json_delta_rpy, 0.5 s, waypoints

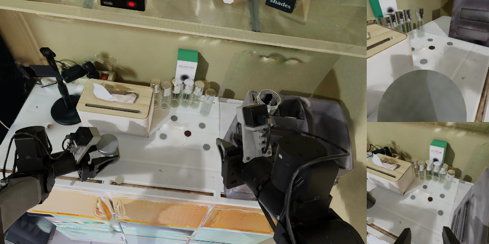R 251 -123 273, 82 35 -46, 40 -92 0, 36. L 295 149 75, 55 -79 -27, -82 -57 0, 49. Camera -8 -2 698, 56 -5 -82, 8 -99 12

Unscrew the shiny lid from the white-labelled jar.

{"right": {"position": {"x": -1.4, "y": 121.7, "z": -71.1}, "rotation": {"roll": 3.0, "pitch": -4.8, "yaw": 11.7}, "grip": 0.64}, "left": {"position": {"x": -14.7, "y": -59.8, "z": -32.4}, "rotation": {"roll": -0.2, "pitch": 0.0, "yaw": -10.6}, "grip": 0.08}}
